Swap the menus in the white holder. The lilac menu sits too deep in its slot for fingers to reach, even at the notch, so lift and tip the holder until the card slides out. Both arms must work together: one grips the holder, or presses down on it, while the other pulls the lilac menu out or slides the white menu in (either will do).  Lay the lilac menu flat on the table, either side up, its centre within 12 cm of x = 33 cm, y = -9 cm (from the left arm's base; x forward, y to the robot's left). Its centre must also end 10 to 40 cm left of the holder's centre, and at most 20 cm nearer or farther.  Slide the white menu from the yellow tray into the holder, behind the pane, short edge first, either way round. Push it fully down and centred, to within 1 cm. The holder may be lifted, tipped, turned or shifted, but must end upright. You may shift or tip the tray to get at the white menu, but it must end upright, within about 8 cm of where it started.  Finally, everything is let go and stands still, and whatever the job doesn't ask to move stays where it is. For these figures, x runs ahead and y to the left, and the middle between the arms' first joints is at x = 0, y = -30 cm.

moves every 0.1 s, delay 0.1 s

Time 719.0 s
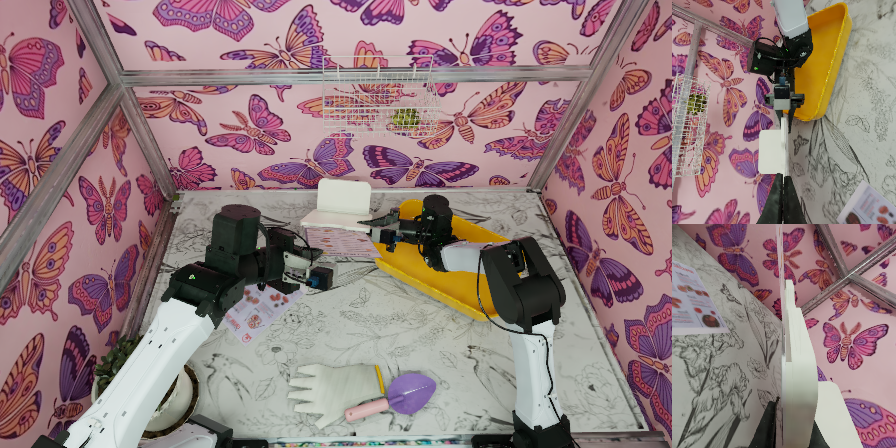C552 R519690401403512520505424565012 L498655353571550549490576436000

R501500500497501501490
R501500500497501501490
R501500500497501501490
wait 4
R501500500502500500490
R501500500506500499490
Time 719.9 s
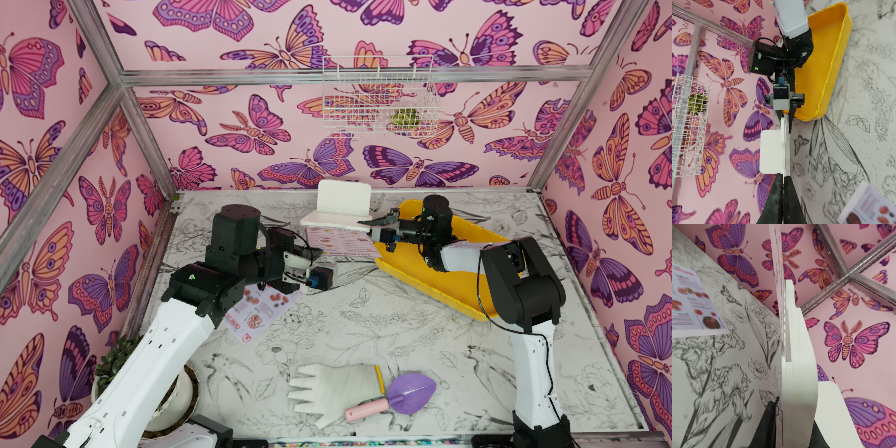C552 R519690401403511520505425566012 L498655353571550549490576436000

R501500501509500498490
R501500501511500498490
R501500501510500498490
R501499500509499498490
R501499500507499499490
R501500500506499499490
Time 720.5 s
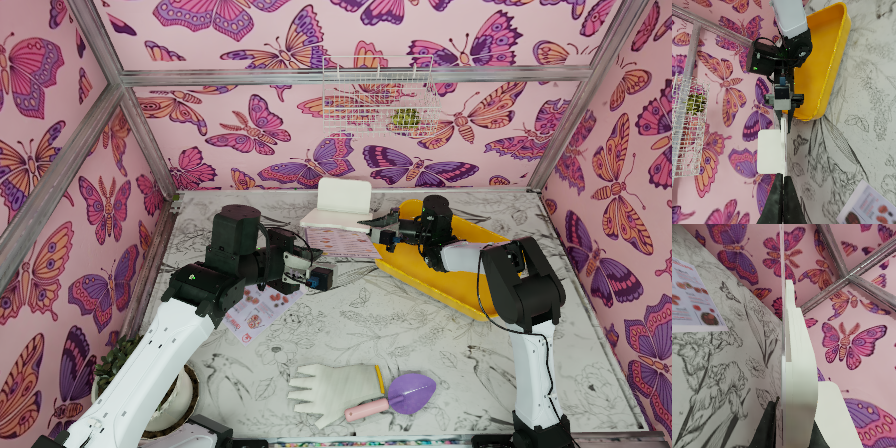C552 R519690401403512521504422563012 L498655353571551549490576436000

R501500500506499499490
R501499500506499499490
R501499500505499499490 L500502499498499501500
R501500500505499499490 L499504498
R501499500505500499490 L499506497496499501500
